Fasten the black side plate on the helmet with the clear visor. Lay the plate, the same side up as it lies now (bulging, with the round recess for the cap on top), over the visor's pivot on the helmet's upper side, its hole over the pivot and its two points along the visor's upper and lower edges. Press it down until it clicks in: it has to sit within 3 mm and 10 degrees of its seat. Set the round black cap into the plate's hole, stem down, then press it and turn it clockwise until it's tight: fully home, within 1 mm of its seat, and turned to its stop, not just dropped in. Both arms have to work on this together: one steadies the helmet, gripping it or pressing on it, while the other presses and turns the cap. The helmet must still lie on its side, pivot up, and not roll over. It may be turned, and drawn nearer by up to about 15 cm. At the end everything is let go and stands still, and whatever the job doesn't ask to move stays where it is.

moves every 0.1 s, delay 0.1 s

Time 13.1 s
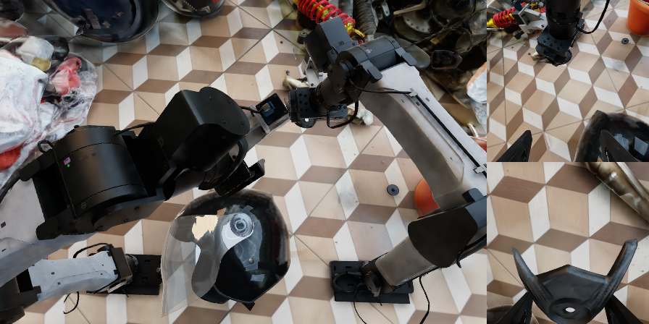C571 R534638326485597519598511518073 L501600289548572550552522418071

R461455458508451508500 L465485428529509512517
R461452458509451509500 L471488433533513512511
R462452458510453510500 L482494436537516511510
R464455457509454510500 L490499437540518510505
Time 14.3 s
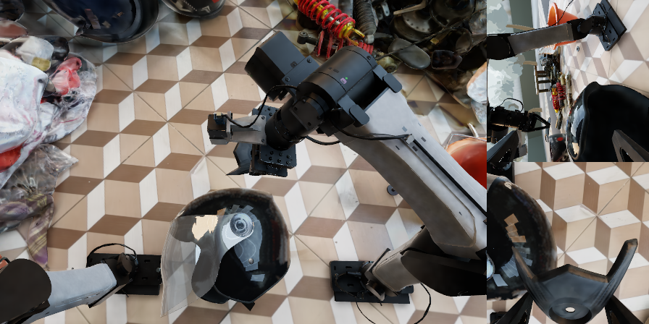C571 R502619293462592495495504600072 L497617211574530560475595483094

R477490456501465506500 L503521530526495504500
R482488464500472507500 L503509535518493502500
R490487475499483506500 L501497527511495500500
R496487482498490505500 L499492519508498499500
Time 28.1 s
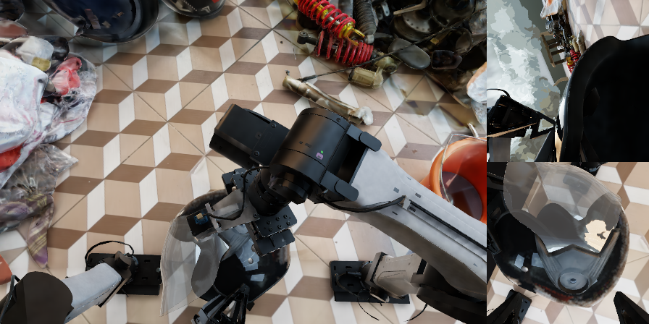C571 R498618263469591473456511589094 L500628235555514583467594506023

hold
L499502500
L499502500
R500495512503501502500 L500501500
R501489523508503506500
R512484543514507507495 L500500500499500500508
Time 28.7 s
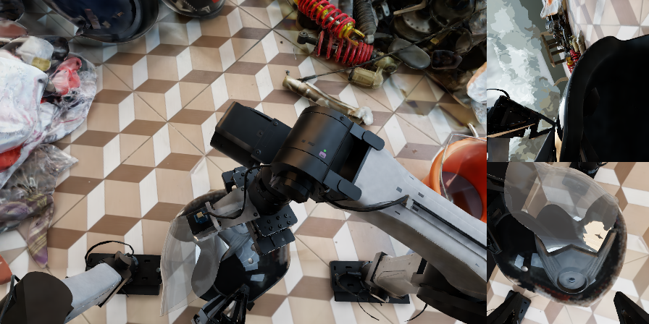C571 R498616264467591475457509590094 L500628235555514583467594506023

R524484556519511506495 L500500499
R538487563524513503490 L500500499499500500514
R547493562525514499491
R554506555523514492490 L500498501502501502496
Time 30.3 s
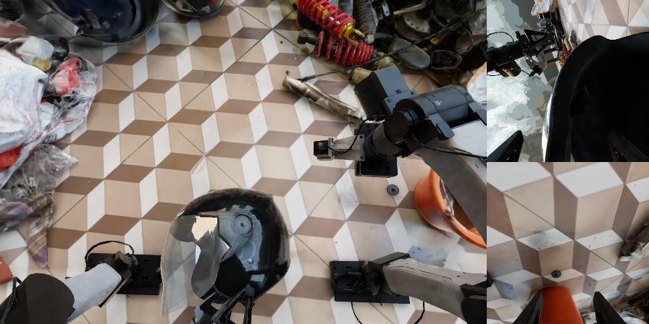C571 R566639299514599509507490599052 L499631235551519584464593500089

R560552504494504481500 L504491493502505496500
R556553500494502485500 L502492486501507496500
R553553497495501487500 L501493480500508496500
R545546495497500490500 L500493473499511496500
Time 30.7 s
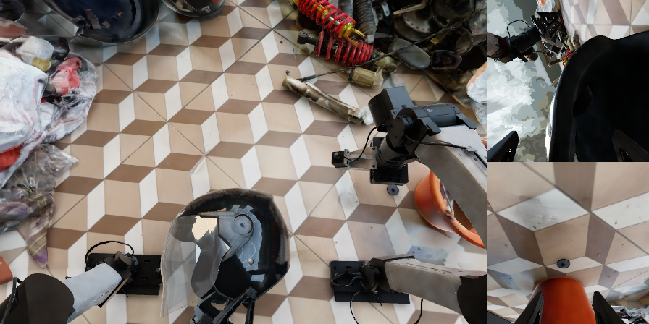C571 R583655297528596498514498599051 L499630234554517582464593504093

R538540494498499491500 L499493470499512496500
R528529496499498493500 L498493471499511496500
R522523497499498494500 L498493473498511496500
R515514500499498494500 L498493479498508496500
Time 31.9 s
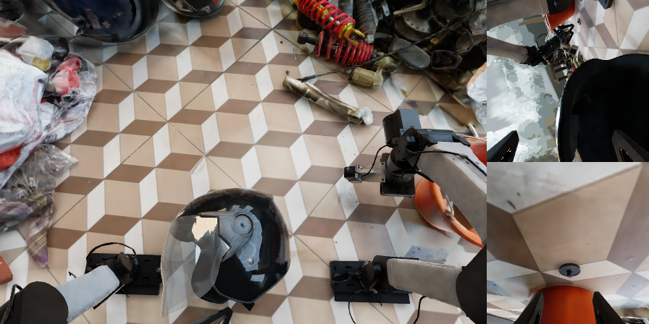C571 R596669293535594494515501599051 L497630222567517572465593511093

L501495497497501497500
L501495498497501497500
L501497499
L501499499
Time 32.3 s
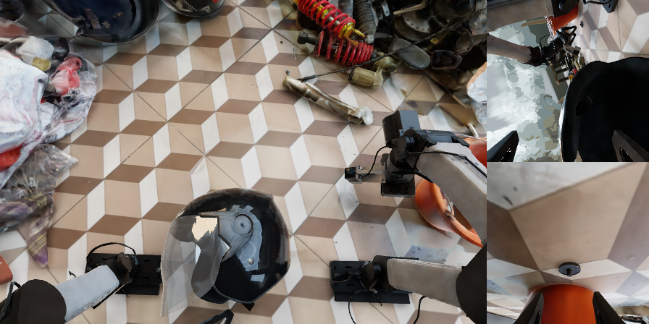C571 R596669293536593494515501599051 L497628221569516571468594510093

hold
hold
hold
hold
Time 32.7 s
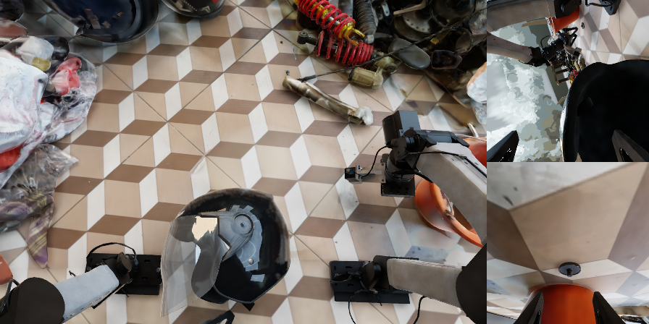C571 R596669293536593494515501599051 L498628221569516571469595509093

R506508503501500500500
R512516506503499500500
R515521504
R516522504502500500500
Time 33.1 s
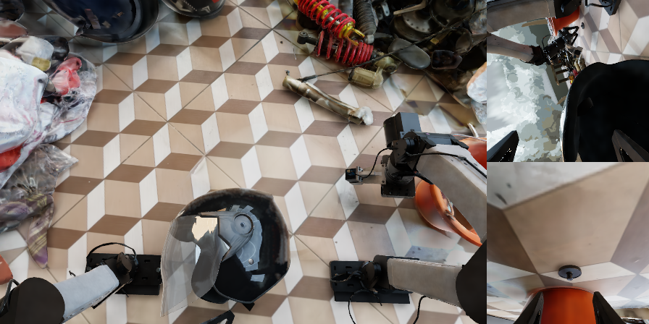C571 R598672293536593494515501599051 L498628221569516571469595509093

R513518505
R511516505
R508512504502500500500
R505509503
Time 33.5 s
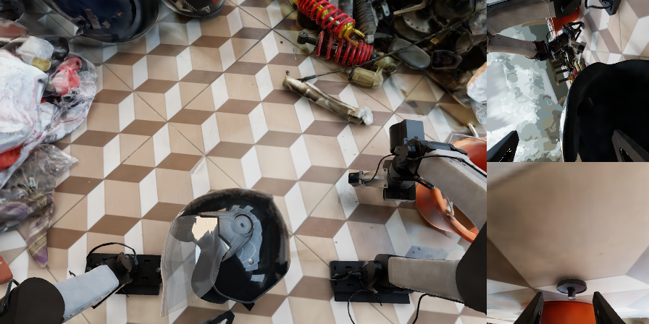C571 R602678292536593494515501599051 L498628221569516571469595509093

R503506504
R502505502
R502503502
R502502501
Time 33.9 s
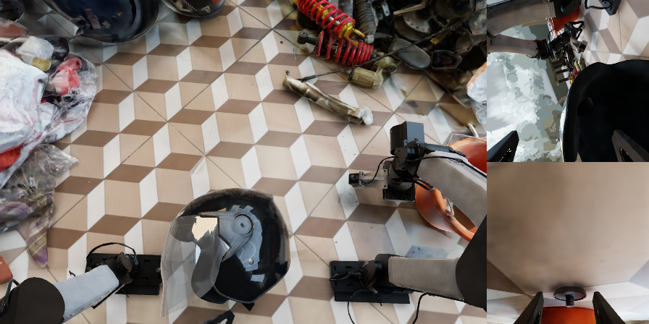C571 R603680292536593495515500599051 L498628221569516571469595509093

R502502501500501500495
R501502501500501500495
R501501501500501500490
R501500501500500500490
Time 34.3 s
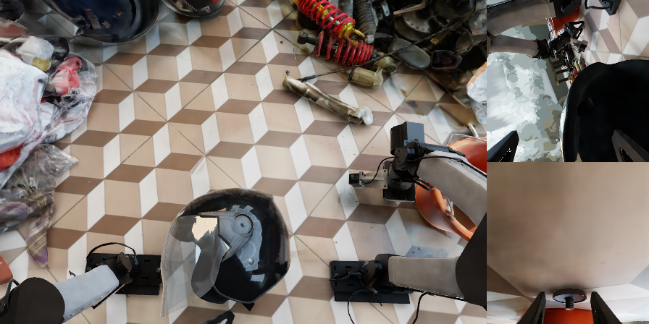C571 R603680292536593495515500599045 L498628221569516571469595509093

R500500501500500500490
R500500501500500500490
R500500501500500501490
R500500501500500501490
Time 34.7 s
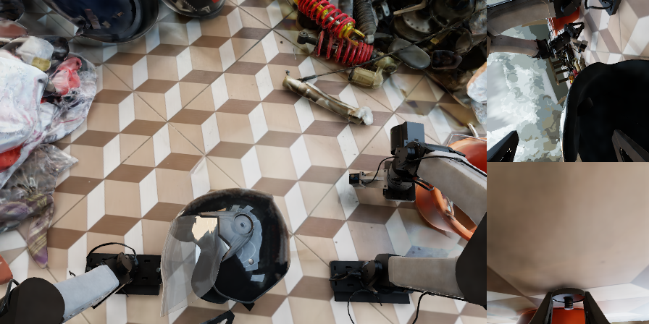C571 R603680292536593495515500599032 L498628221569516571469595509093

R500500501500500501490
R499500501500500501495
R499500501500500501495
R499500501500500500495
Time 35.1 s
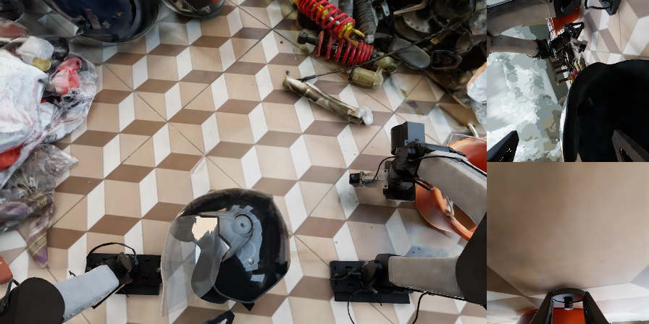C571 R603680292536593495515500599031 L498628221569516571469595509093

R500500501500500500505
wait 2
R492490498498501500500 L499495491497502499500
R485480494495502501500 L497490483493504498500
R471464507496498500500 L497471475481504493495
R460452518497493500500 L497455474469503490495
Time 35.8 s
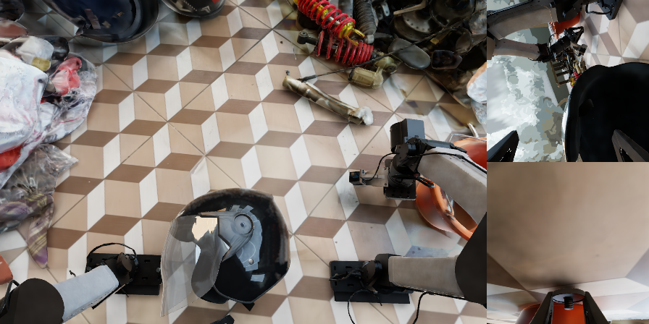C571 R602677293536593493515501599031 L498627217571517568470595508093

R450449527498488500500 L498443496459496487490
R448453527497487500500 L499441517454490488492
R445463524495485499500 L499452537455485491490
R443470523494484499500 L501463548456482493494
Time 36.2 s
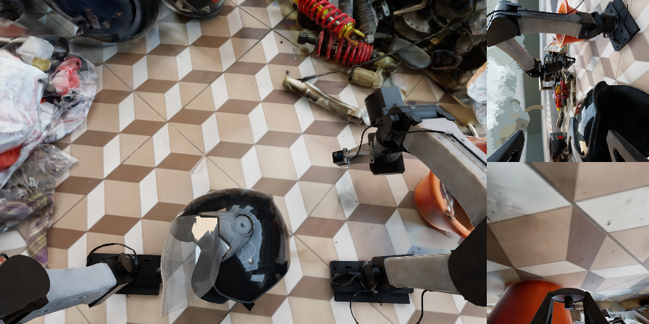C571 R586662308536593503499497600031 L497608216573530561487594470081

R441474522494483498500 L498476553459481494491
R439477523495483498500 L496481554460481493494
R437481521495482498500 L493486554460480491491
R436484520496482498500 L491489553460480488494
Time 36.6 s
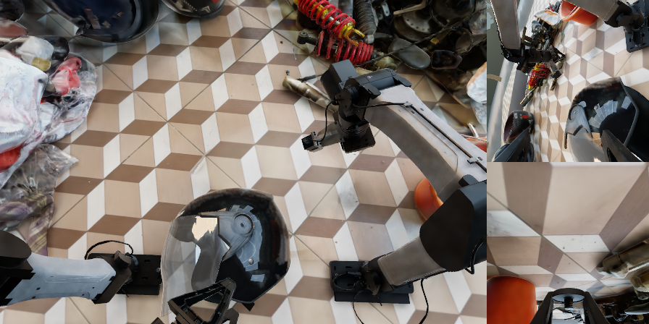C571 R564654320535593509478499598031 L496598238560548564508576435070

R434488517496482498500 L489494552462478486491
R433491515496481498500 L489497551463477484494
R430497511496480498500 L490502550464474482491
R428502507497479498500 L492505550466472480494
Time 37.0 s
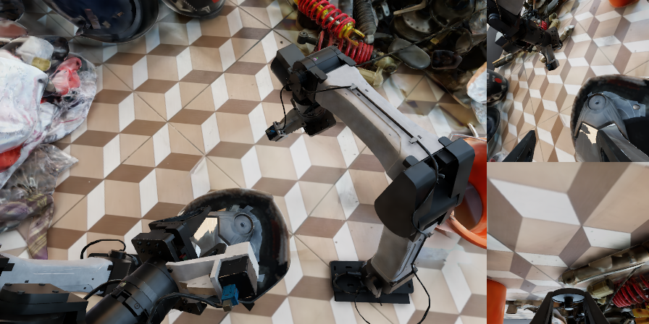C571 R540651330532593517459498591031 L488597261545564563539550422059

R427511503498480498500 L492510548468471480492
R426518501499480498500 L493512548470470479495
R432531498499482499500 L492517548472470479500
R437541495499483499500 L492521548474470480500
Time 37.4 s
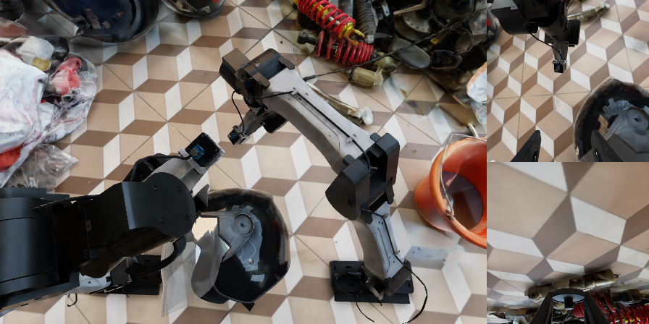C571 R514656334527593524441496580031 L478602281529576558573521435051

R457545492498487498500 L489525548475469481500
R470544493499491499500 L487527547476469481500
R485533494500495499500 L481529546477469482500
R493526495500497500500 L477530546479468482500
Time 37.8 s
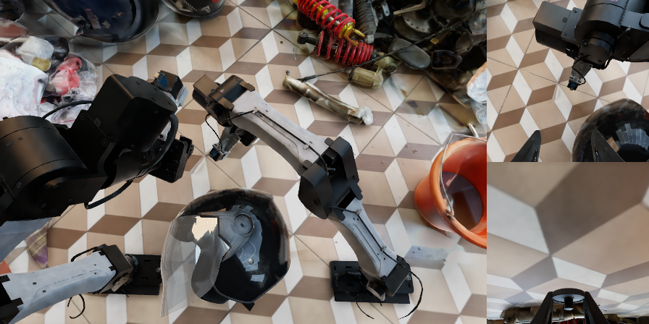C571 R502671331526593525431501572031 L467611298517586547595499468051

R495521497 L481525537484474484500
R496518497 L487519529488480486500
R495512497501498500500 L499509517494490489500
R496509497 L506502511498496491500
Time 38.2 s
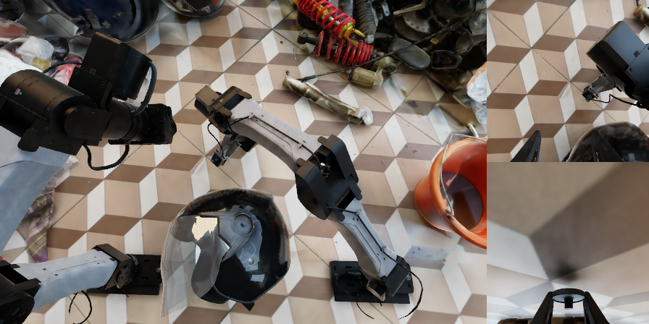C571 R502678331527593524430502572031 L456620309512593536599488499051

R496504497 L510498507501500493500
R497503496 L510497506502500493500
R497500495 L509497507502500494500
R497500495 L508497507502500494500
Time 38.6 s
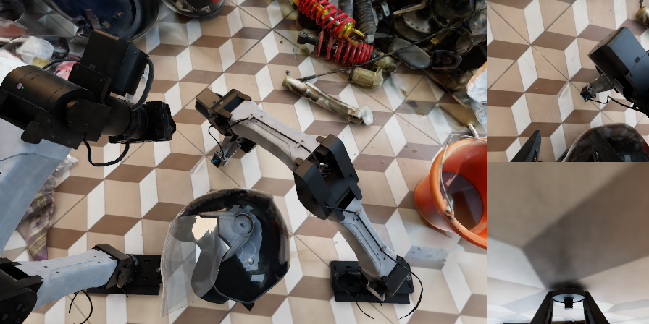C571 R502680331526593525430501572031 L457620310514593534599485502051

R497500495 L506497506502500496500
R498500495 L504498504501500497500
R498499495 L502500503
R499498497
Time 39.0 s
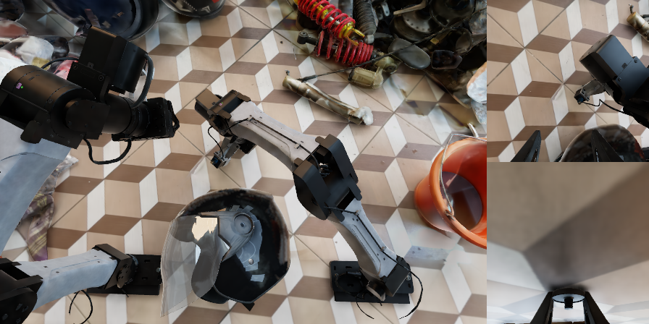C571 R501680330527593525430501571031 L458620311517592536598481502051

R499498498
R499498498
R499498498
R499498498
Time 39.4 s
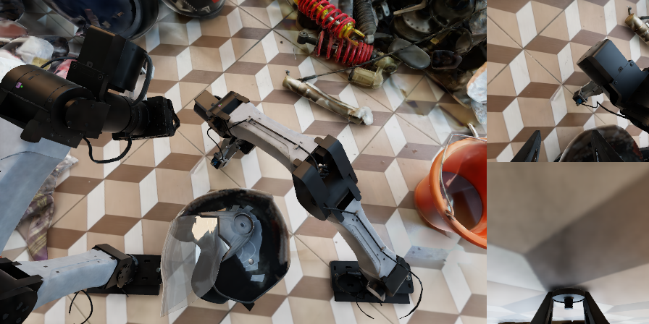C571 R501680330527593526429501571031 L459620311518592536598480502051

R500498499
R500498499
R500498499
R500498499
R500498499
R500498499
R500498499
R500498499
R500498500
hold
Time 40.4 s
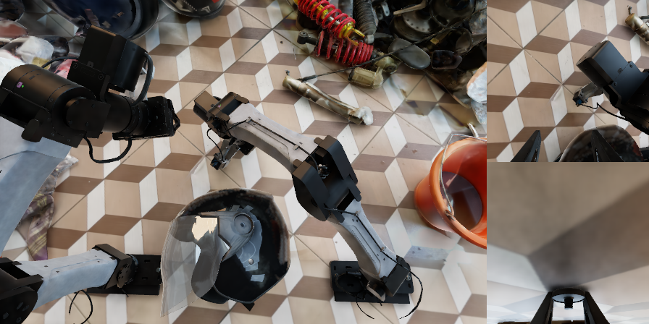C571 R501680330527593525429501570031 L459620311518592536598480502051

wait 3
R500498500500500500514
R500498501500500500507
R500498501
R499499503
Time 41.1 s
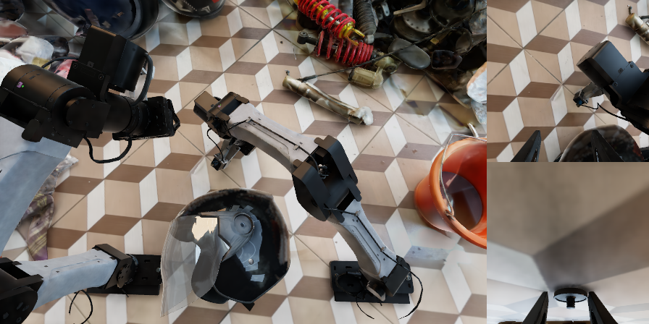C571 R501680329527593525429502570040 L459620311518592536598480502051

R499499503
R499498503
R499498503
R501498500500501499512
R504499497498501499512
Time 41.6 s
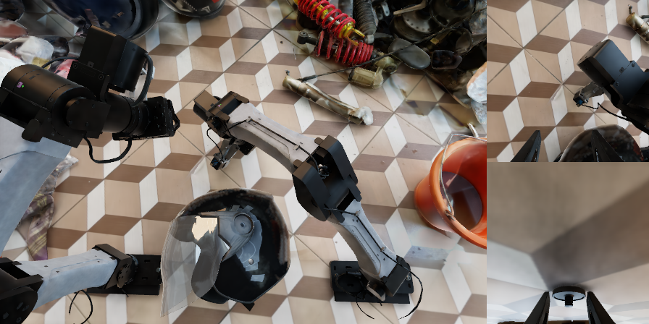C571 R501680330527593525429502570041 L459620311518592535598480502051

R501488500499505503507
R498478505501509508500
R506455519505522521500
R517439530508533532500
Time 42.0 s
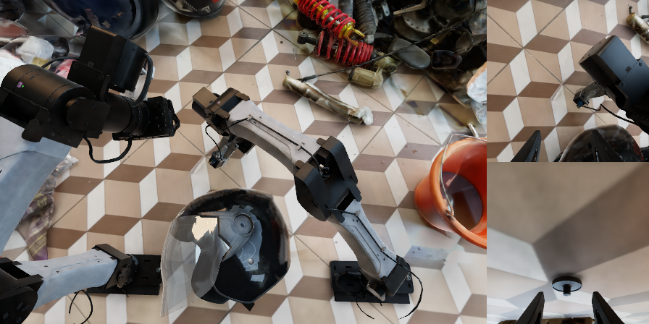C571 R500676330524594524431499572049 L459620311518592535598480502051

R530433538510544542500 L505506506497497500500
R533438542511549549500 L510512511495494500500
R526452538510548554500 L523523522491492502500
R515462535509545558500 L534527529491492503500
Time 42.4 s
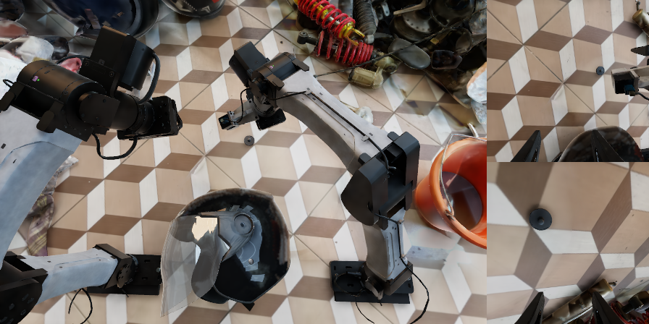C571 R513655339499596528471473592049 L459624313516594531598482506051

R508461533509539562500 L543529532493493504500
R504452533511536566500 L544533529495494505500
R504439525512529569500 L544533526498495505500
R507428520513524572500 L544533524500496506500
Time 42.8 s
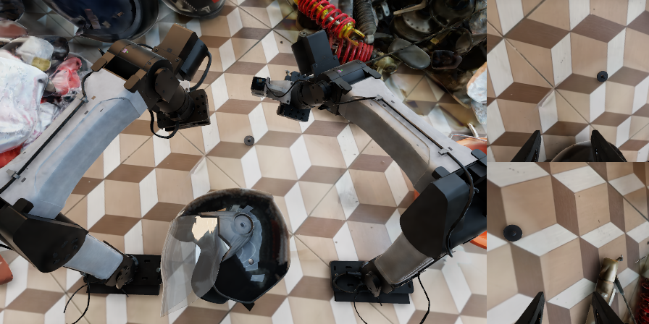C571 R523647343465585540528469591049 L472638322509598518599489513051

R509428505513514568500 L546535522502497506500
R511431493513507562500 L547537519503497506500
R507444487512501549500 L545540514504498505500
R504454486511497537500 L544542511504499505500
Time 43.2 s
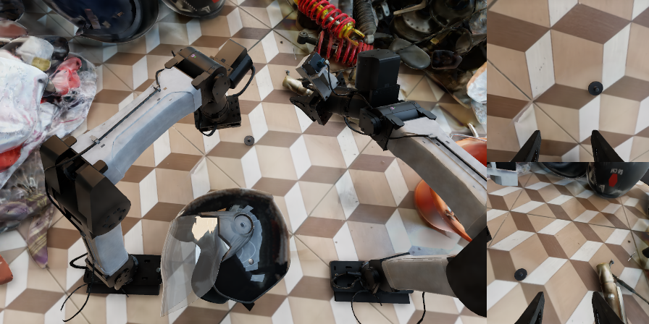C571 R532634341435552556561491579049 L486653327502599514599496514051

R498464494510496524500 L538538508505499504500
R497474499508496515500 L534533507505500503500
R498481503507498509500 L524523504505500502500
R500487503505499506500 L518515504504499501500
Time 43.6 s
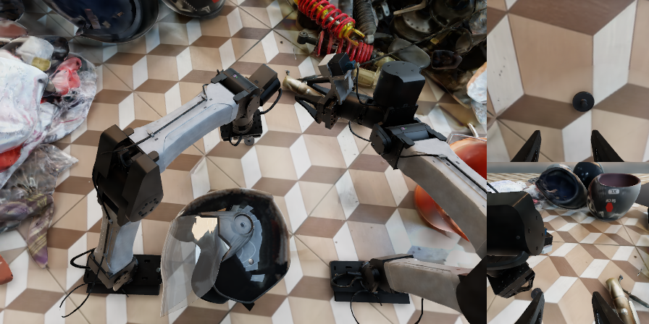C571 R532627338424533556560501580049 L496668327497599513599502512051

R502491503504500504500 L512505505504499501500
R502493503504501503500 L508500505504499501500
R502494503504501503500 L506497504504500501500
R501494503504501502500 L505496503504500501500
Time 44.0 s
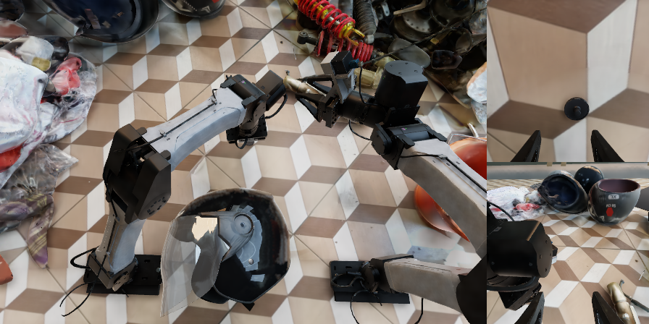C571 R532626338423530556559502580049 L498672328496599514599502513051

R501494503503500501500 L505496503503500501500
R501495502 L505497502503500501500
R500498501 L505497501
L502500500
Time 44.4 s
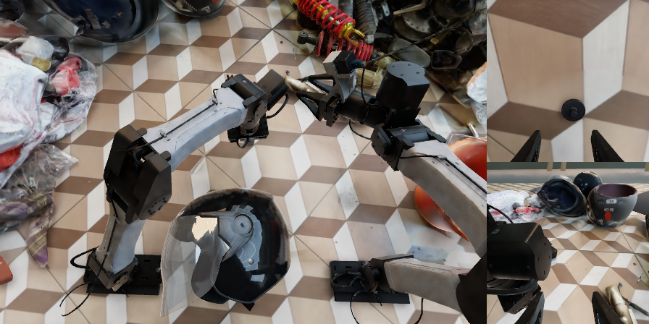C571 R532624339423527557560501580049 L500671329496599516599502513051

hold
hold
hold
hold
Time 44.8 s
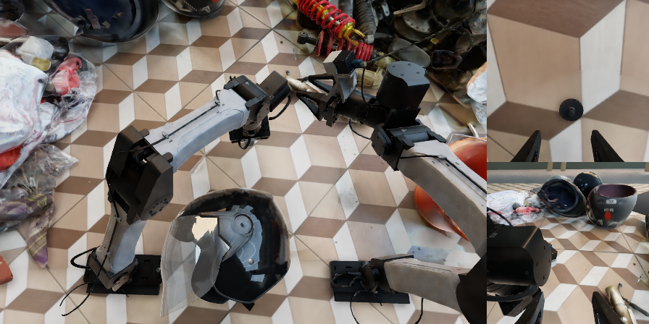C571 R532624339423527557560501580049 L500671328495598517599502513051

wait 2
L504508504501501499500
L509517507
L508522506
L505524504
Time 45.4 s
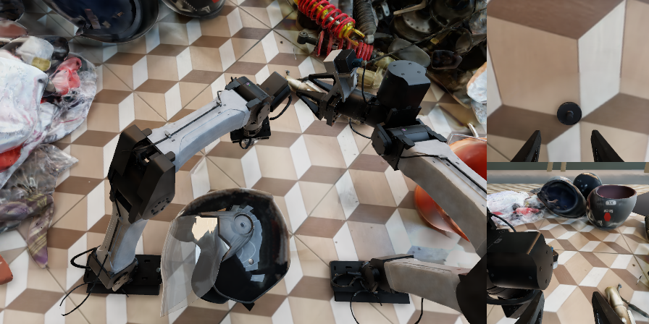C571 R532624339423527557560500580049 L501673329496598517599502513051

L502518502
L500514500
L498513498
L498512498
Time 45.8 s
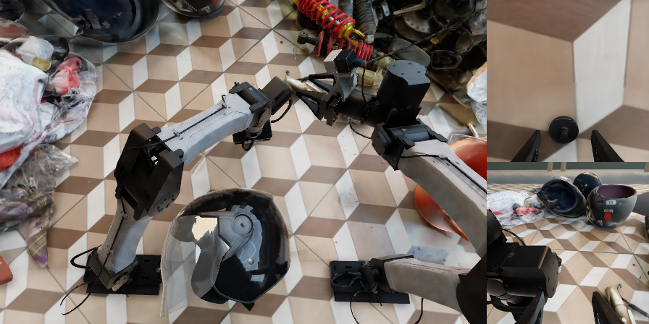C571 R532624339423527557560501580049 L502678331496598518599501513051

L497510497
L497509497
L497508497
L497507497
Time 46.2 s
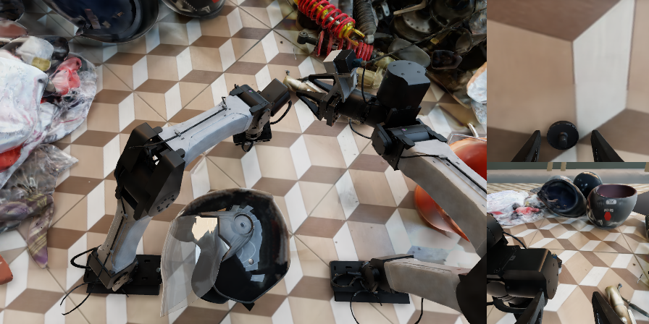C571 R532624339423527557560501580049 L502679331497598518599501513051

L497505497498501501495
L497505497498501501495
L497505497498501502490
L498505496498501501490
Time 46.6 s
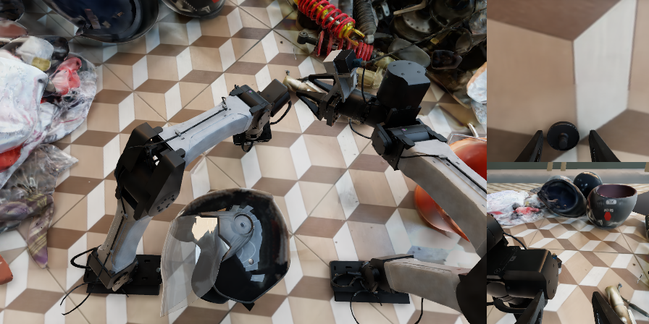C571 R532624339423527557560501580049 L502680331497598518599501513045

L498504497499501501490
L498502498499501501490
L500500499500501500490
L499500499500500500490
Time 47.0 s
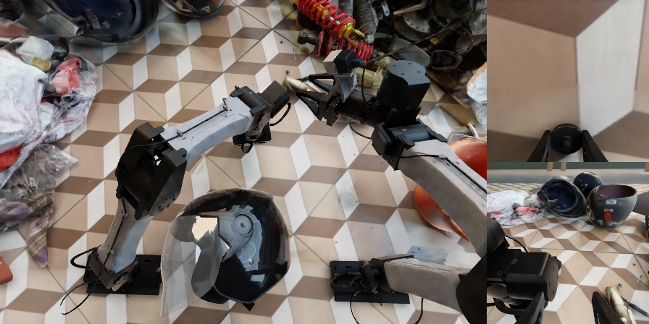C571 R532624339423527557560501580049 L502681330496598518599502513032

L499500499500500500490
L499500499500500500495
L499500498499500500495
L499500498499500501495
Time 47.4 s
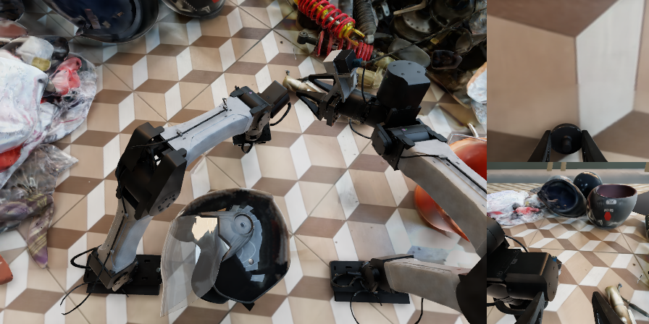C571 R532624339423527557560501580049 L502681330496598518599502513031

L499500499500500500505
hold
hold
hold
hold
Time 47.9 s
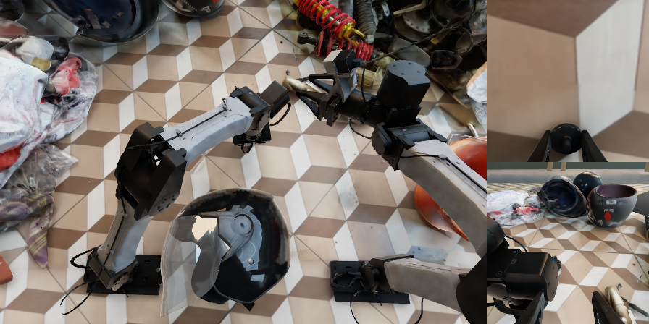C571 R532624339423527557560501580049 L502681330496598518599501513031

L508490502500498490500
L515479505501496480500
L512457505501493467500
L508435508502490456500
R495497498502498502500 L507423511504491452500
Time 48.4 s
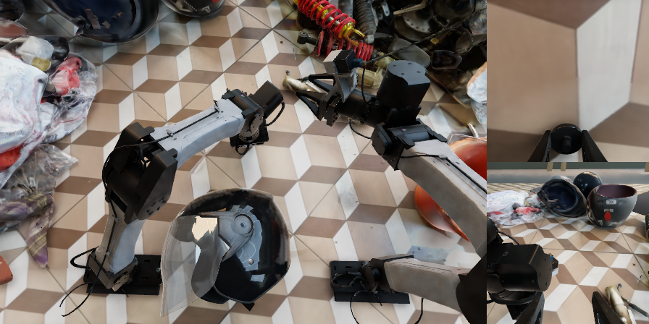C571 R532624339423527557560501580049 L501680328509598516598489515031

R489493495503495504500 L513416518507492450500
R479492489504491506500 L519420517508496449500
R471492483504487508500 L519427511507499450500
R465495477503483509500 L514430507506501450500
